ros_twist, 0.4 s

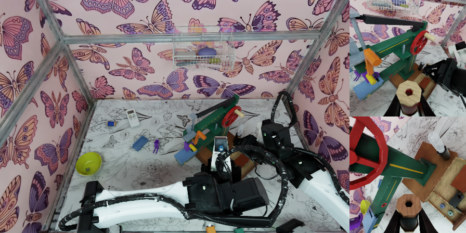R 293 -162 230, 68 36 -64, -19 -76 -63, 23. L 187 -59 334, 92 -18 -36, -13 -98 14, 23. Camera -108 70 880, 64 1 -77, 0 -100 -2

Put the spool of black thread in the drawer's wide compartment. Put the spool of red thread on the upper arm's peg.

right_twist: {linear: {x: 0.010, y: -0.016, z: -0.111}, angular: {x: 0.16, y: 0.50, z: -0.31}}
right_gripper: {position: 0.012}
left_twist: {linear: {x: 0.090, y: -0.052, z: 0.043}, angular: {x: 0.11, y: -0.15, z: 0.23}}
left_gripper: {position: 0.012}
